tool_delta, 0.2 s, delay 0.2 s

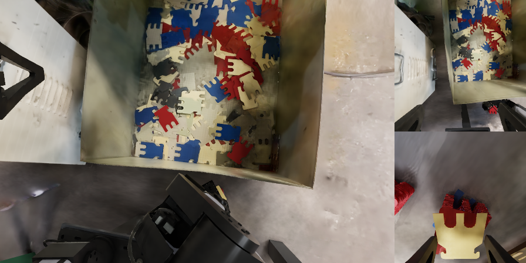R -14 753 -87, 0 100 1, -49 -1 87, 61. L -240 212 110, 10 89 44, 99 -3 -16, 92. Camera 803, -8 98 17, 100 8 0

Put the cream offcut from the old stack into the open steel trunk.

R501499500501500500487 L500500500
